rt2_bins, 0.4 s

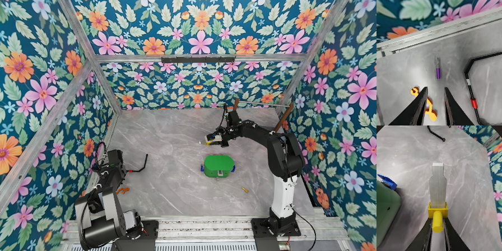R 403 -54 91, 7 71 -70, 92 22 32, 19. L 211 450 48, 15 47 -87, 95 -33 -2, 30. Camera -114 71 888, 63 0 -78, -2 -100 -1

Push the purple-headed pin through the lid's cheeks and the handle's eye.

0 128 128 128 128 128 128 255 130 135 116 128 128 132 177
